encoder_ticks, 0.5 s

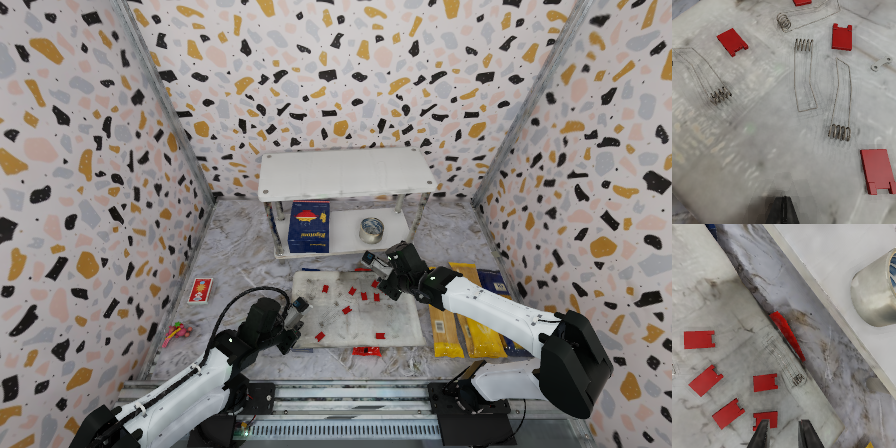R joints 38 78 50 -23 8 -24, 298 -97 138, 58 28 -77, 74 -56 36, 18. L joints -32 43 10 -13 12 12, 179 148 59, 47 -55 -69, -76 -66 1, 0. Camera -127 57 864, 65 -2 -76, -1 -100 1
2482,2936,2617,1784,2140,1774,18,1682,2541,2167,1903,2182,2183,0

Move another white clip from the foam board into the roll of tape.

2587,2934,2599,1446,2037,1511,19,1674,2539,2165,1900,2171,2177,0
